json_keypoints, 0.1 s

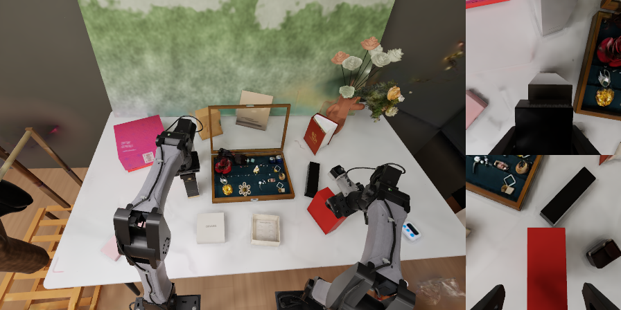R 281 -346 192, 51 9 -86, 39 -91 14, 77. L 412 181 195, 31 7 -95, 21 -98 0, 50. Camera -71 43 879, 63 -4 -78, -4 -100 2
{"right": {"points": [220.1, -356.4, 295.1, 261.9, -301.7, 185.6, 299.7, -389.7, 198.7]}, "left": {"points": [374.9, 172.6, 309.0, 419.2, 146.9, 195.0, 404.5, 215.0, 195.2]}}

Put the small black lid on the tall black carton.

{"right": {"points": [220.0, -356.5, 295.2, 261.9, -301.8, 185.7, 299.7, -389.9, 198.9]}, "left": {"points": [381.6, 172.0, 315.9, 428.5, 146.1, 203.4, 414.9, 212.1, 202.7]}}
